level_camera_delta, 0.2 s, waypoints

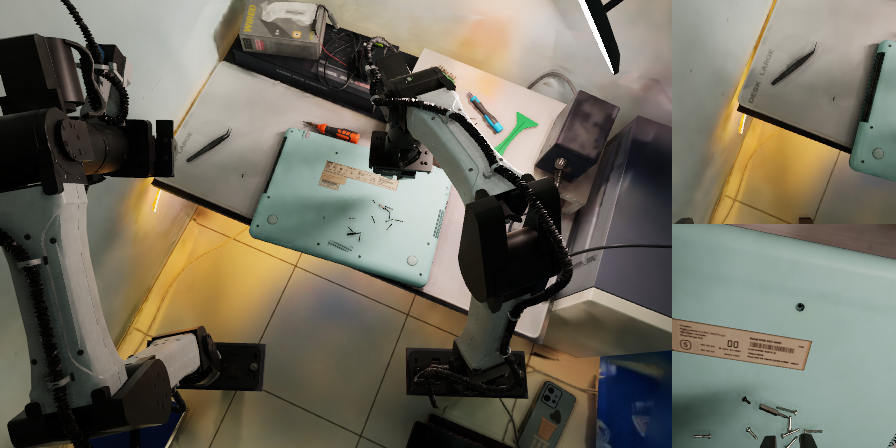R 117 797 350, 0 100 -3, 99 -1 -10, 11. L -257 578 291, 1 89 46, 100 0 -3, 94. Camera 892, 1 95 30, 100 -1 0

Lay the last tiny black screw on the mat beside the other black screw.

R477486484504483502499 L500500500
